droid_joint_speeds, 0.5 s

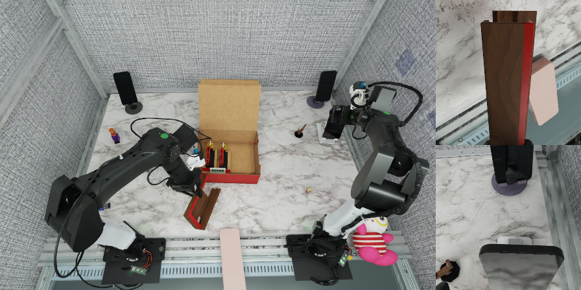R joints -26 95 72 -21 -17 -14, 435 -461 179, 74 -5 -67, -7 -100 0, 92. L joints -37 83 65 -73 31 -18, 138 94 144, -31 -40 -86, -25 -84 48, 18. Camera -144 30 856, 55 -1 -84, -2 -100 0

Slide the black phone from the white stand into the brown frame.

[0.00, 0.00, 0.00, 0.00, 0.00, 0.00, 0.07, -0.01, 0.19, 0.17, 0.06, 0.21, 0.18, 1.00]
